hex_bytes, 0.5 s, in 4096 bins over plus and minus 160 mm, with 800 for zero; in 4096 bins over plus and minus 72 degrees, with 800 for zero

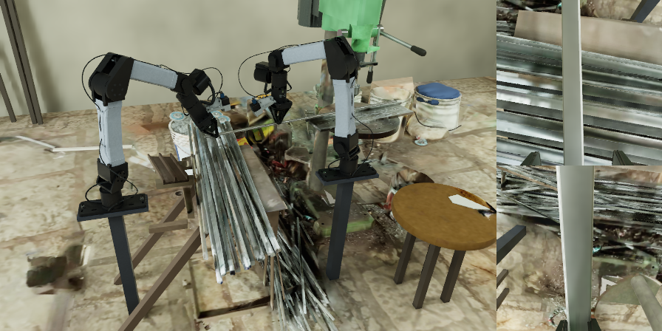R 117 627 1420, 1 100 -1, -41 2 91, 13. L -123 623 1310, 48 85 20, 38 0 -92, 48. Camera 686, 0 50 86, 100 0 0

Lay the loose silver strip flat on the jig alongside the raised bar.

8027F18218147FE7EDFFF7E07FD8398058037FBFFF
